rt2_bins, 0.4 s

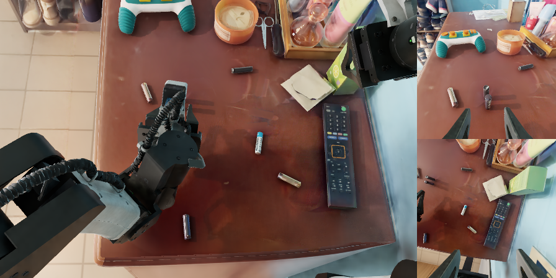R 309 -267 281, 35 8 -93, 22 -98 0, 63. L 347 -12 73, 93 -18 -33, -18 -98 1, 39. Camera 10 -6 732, 39 -8 -92, -4 -100 7

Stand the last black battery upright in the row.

0 144 139 108 124 140 157 118 122 161 143 131 145 116 146
